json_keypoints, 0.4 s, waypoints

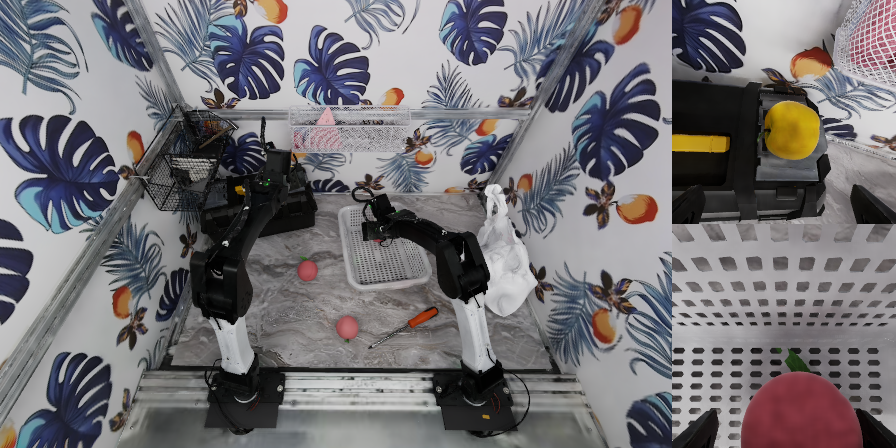R 509 -84 48, 52 8 -85, 13 -99 -1, 84. L 545 239 286, 85 11 -51, 24 -95 18, 94. Camera -142 59 878, 64 1 -77, 1 -100 0
{"right": {"points": [447.0, -93.4, 150.6, 501.8, -32.7, 48.6, 515.7, -135.7, 47.8]}, "left": {"points": [442.6, 225.0, 347.2, 558.2, 184.3, 296.0, 531.0, 292.8, 275.0]}}

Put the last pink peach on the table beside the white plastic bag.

{"right": {"points": [452.0, -95.7, 139.2, 505.3, -41.8, 35.4, 517.4, -133.4, 35.1]}, "left": {"points": [442.2, 226.1, 347.0, 557.5, 184.1, 296.2, 531.7, 293.1, 275.2]}}
